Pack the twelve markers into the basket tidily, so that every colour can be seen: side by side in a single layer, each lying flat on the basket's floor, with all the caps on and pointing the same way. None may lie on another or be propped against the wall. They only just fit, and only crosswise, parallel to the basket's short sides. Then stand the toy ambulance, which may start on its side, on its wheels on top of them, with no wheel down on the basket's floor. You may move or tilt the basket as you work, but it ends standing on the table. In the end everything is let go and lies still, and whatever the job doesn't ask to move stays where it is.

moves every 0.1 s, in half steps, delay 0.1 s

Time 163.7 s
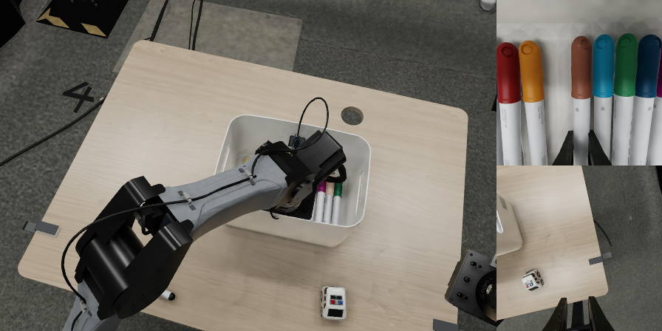C563 R575645281517593533588500453022 L518698331505597523598501478023

L518418516509500487500
L516382515511500487500
L511360510509500487500
L494332500508496490500
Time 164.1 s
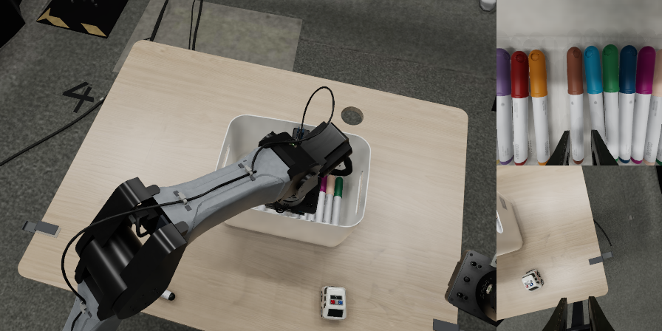C563 R575645281517593533588500453022 L519689331504597523598501478022

L488312495509492487500
L451334467505472488500
L414366443501454489500
L386394423498436492500
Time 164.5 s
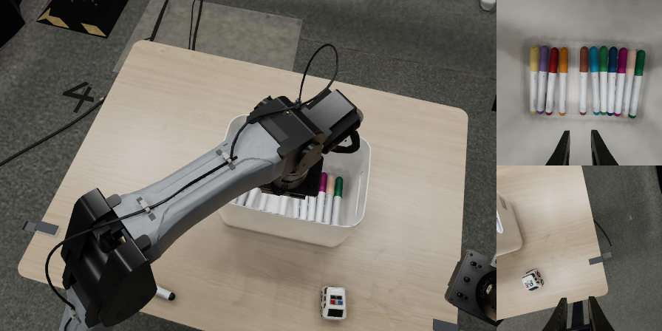C563 R575645281517593533588500453022 L513665326502598522599501488022

L374412418498424492500
L367444414499412494500
L362470411500404494500
L363512413501396496500
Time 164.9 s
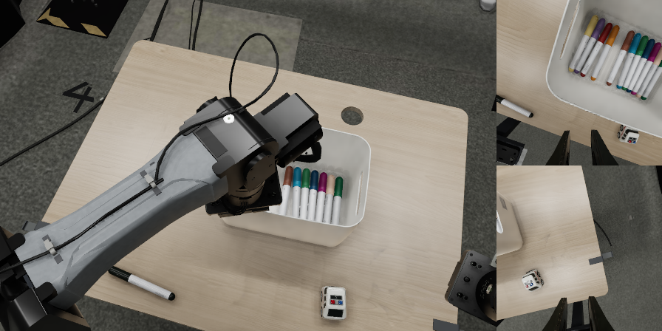C563 R575645281517593533588500453022 L492654312495598519596500526022

L366544416503392495500
L375578422504396499500
L388596431506402499500
L403596442506412500500
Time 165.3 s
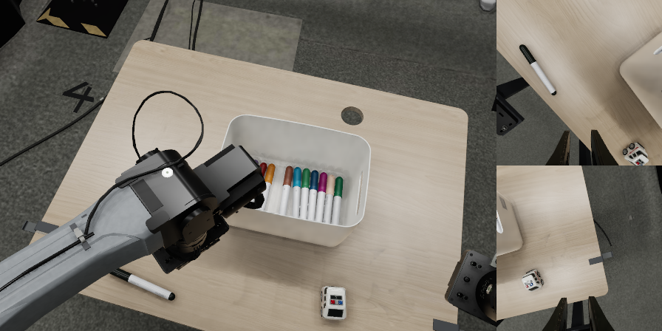C563 R575645281517593533588500453022 L473665298486598515573500569022

L411592450504422501500
L432580466506438500500
L447572476504454501500
L464558486502470501500
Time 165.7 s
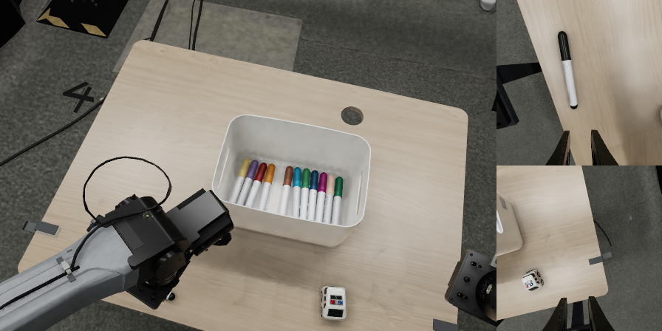C563 R575645281517593533588500453022 L463679292481598511547499588022

L471550491499482504500
L478532493499490504500
L480520493499494504500
L480514493499496504500
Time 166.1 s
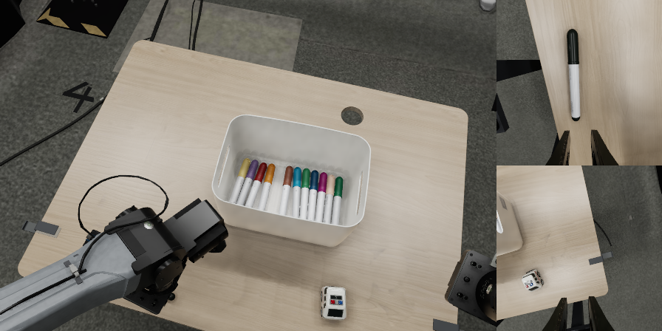C563 R575645281517593533588500453022 L462684292480597510542499591022

L480512493499496504500
L482512494
L482512494
L482512494
L482512494
L482512494
L482512494
L486508495
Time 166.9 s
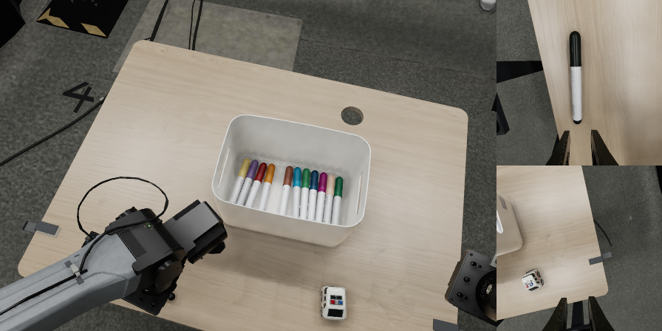C563 R575645281517593533588500453022 L460685291478597510541500591022

L493502498
hold
hold
hold
R488510501496482499540 L490524502500498500518
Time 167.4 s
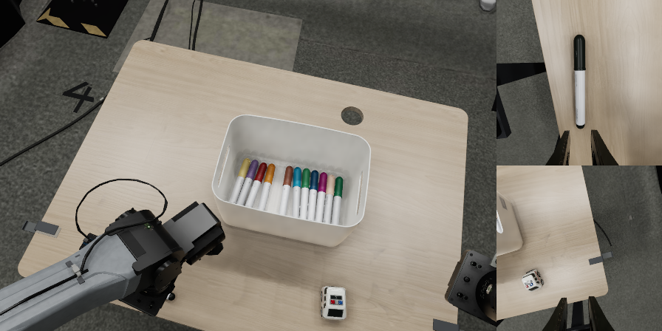C563 R575645281517593533588500453022 L460685291478597509540501592022

R474520502491462498540 L483552506500498500518
R449540502484424496539 L479562505498498500509
R431558503478394495521 L478562501
R420564503478374493509 L484552500495506505500
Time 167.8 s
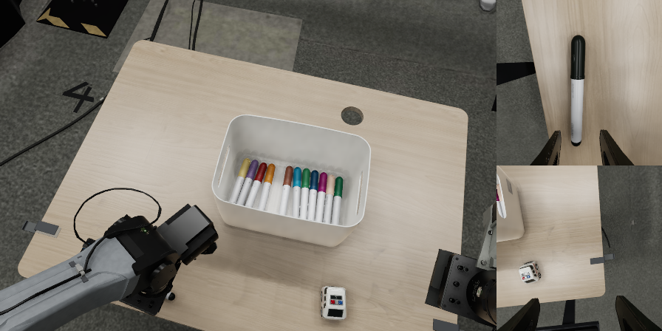C563 R570650281510595531598496479082 L458694293480597511536497593039

R419566504480362495500 L487542497495506505500
R418570502483358496500 L491530496495506505500
R418570502485354498500 L491524496497506503500
R416570502490356500500 L493516498497506503500
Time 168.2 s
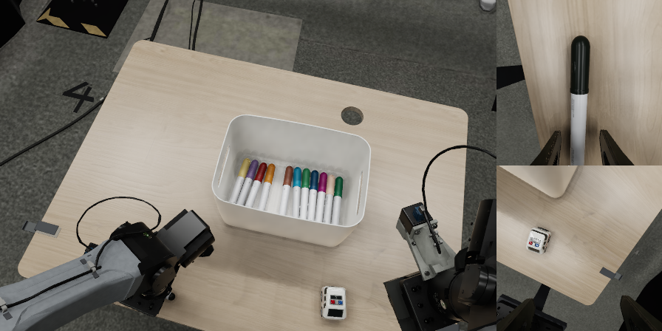C563 R558660281494598521589496546082 L456700293479597510537498593039

R417570504495358503500 L495510497497506503500
R427566504498370507500 L498506499497506503500
R436562501498380509500 L497506497497504503500
R451558502500404510500 L497504497497504503500
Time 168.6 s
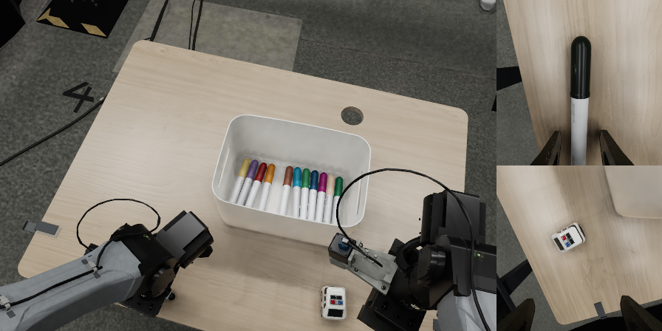C563 R547670282482598508541500591082 L456700293479597510537498593039

R460558504500424510500 L497504497497504503500
R472548503500452508500 L498504499497504503500
R480540501500472508500 L498504499497504503500
R489526497500486506500 L497504497497504503500
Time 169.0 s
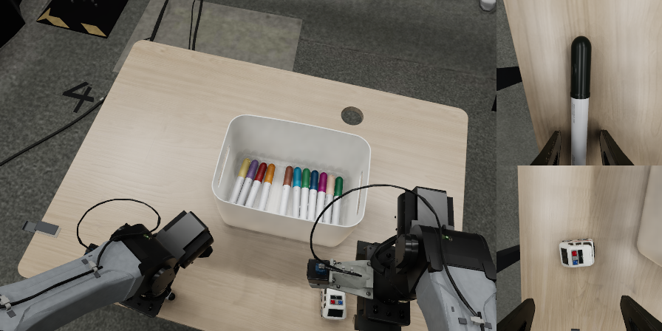C563 R544678284478598504513499599082 L456700293479597510537498593039

R492516494498494507500 L498504499
R493512496497496505500 L498504499
R493510496497498505500 L498504499
R493510496497498505500 L498504499
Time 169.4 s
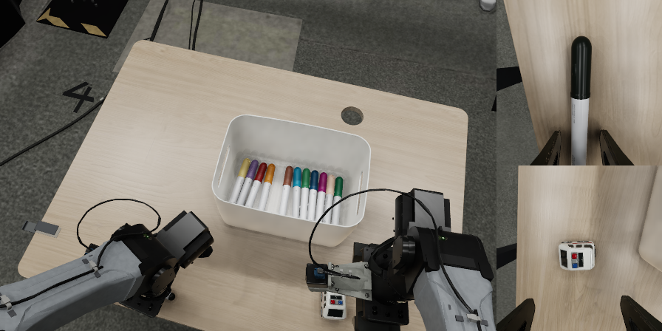C563 R544679284478597504511499599082 L456700293479597510537498593039

R493510496495498505500 L498504499
R493510496497498505500
R493510496497498505500
R493508496497498505500
